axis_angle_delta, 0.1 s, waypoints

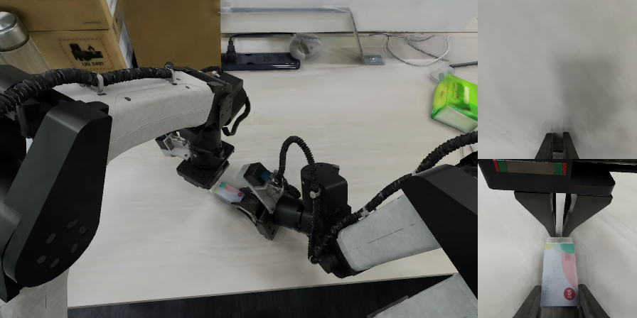R 269 -51 17, 49 74 -46, 83 -56 -1, 31. L 312 13 14, -7 -1 -100, 81 -59 -5, 9. Camera 44 1 543, 52 -9 -85, -9 -99 5

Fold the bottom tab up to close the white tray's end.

right position: 0.0 0.0 0.1; rotation: -0.34 0.51 0.79 0.1; gripper: 2.8
left position: -0.5 -1.5 2.0; rotation: -0.67 -0.52 -0.53 3.8; gripper: 0.9
